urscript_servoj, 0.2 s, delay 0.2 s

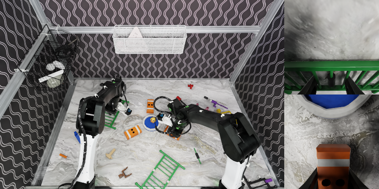R joints 30 109 68 -41 -6 -29, 310 -106 24, 9 17 -98, 86 -52 -1, 44. L joints -11 135 108 -61 -13 98, 458 250 16, 8 23 -97, -94 34 0, 48. Camera -125 56 891, 63 1 -78, 0 -100 -1
servoj([0.5279, 1.8939, 1.1938, -0.7121, -0.1091, -0.4982]) # right
rq_move(135) # right
servoj([-0.1977, 2.3580, 1.8904, -1.0721, -0.2350, 1.7126]) # left
rq_move(124) # left

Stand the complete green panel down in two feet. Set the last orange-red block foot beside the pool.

servoj([0.5393, 1.8763, 1.2010, -0.6857, -0.1311, -0.5059]) # right
rq_move(163) # right
rq_move(151) # left
